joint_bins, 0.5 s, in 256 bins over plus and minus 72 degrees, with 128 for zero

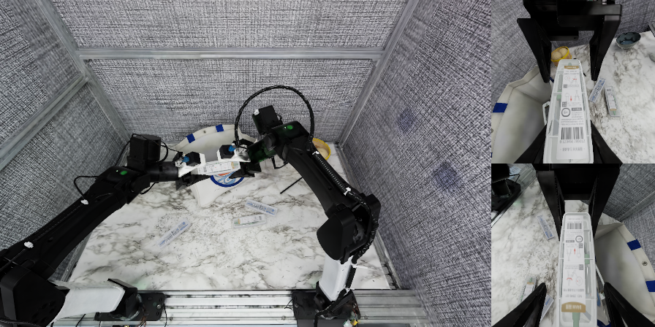R joints 26 108 112 -63 -43 -75, 352 -9 289, 5 77 -63, 91 22 34, 69. L joints -19 81 70 -24 40 48, 337 72 286, 37 -82 -44, -91 -21 -36, 39. Camera -58 -56 795, 64 0 -77, -1 -100 0

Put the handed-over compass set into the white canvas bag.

108 125 117 120 121 108 198 142 140 151 108 122 100 0
